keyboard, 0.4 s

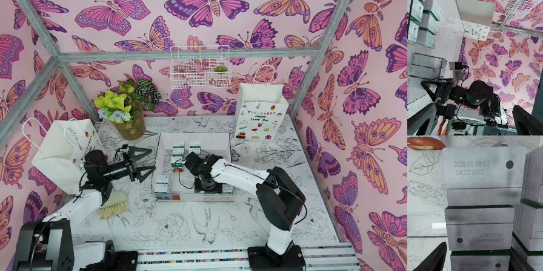R 14 843 389, 1 98 20, 100 -1 -3, 63. L -204 682 428, 91 8 42, 1 -99 17, 92. Camera 919, -1 78 62, 100 1 0

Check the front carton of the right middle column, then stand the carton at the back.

R> a2 w1 j1 x7
